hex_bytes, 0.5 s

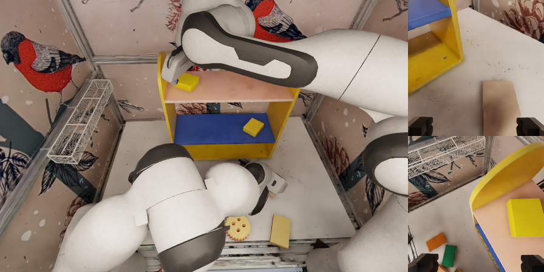R -71 352 552, -30 94 16, 49 0 87, 77. L 253 772 430, 38 81 45, 76 0 -65, 76. Camera 894, -1 77 64, 100 1 0

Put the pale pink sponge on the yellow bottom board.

8008008008008008000055F0A1189F7DE7EE822022
